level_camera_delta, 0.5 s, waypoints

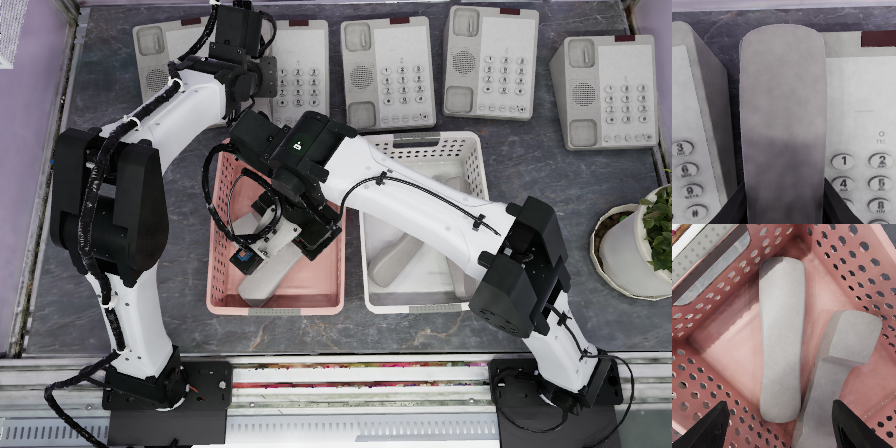R -76 688 200, -21 97 -15, -74 -6 67, 73. L -158 729 515, 0 78 62, 100 1 -1, 44. Camera 796, -1 95 30, 100 1 0

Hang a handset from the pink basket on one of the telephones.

R500500500500500500501 L497503500499500499456
